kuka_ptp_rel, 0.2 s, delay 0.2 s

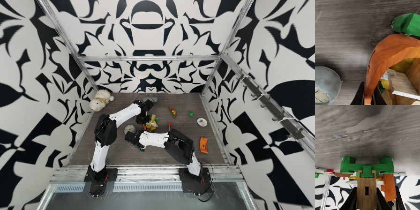R joints 66 117 81 -47 46 -100, 269 11 61, 68 -21 -70, 28 96 -2, 26. L joints -37 128 108 -70 -1 -34, 341 50 61, -1 4 -100, -3 -100 -3, 9. Camera -54 -57 801, 63 -1 -78, -1 -100 1

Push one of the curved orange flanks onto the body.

R: GRIP(0.0)
L: PTP_REL {A1 -0.34, A2 0.04, A3 0.08, A4 -0.03, A5 0.04, A6 -0.29}
L: GRIP(0.0)
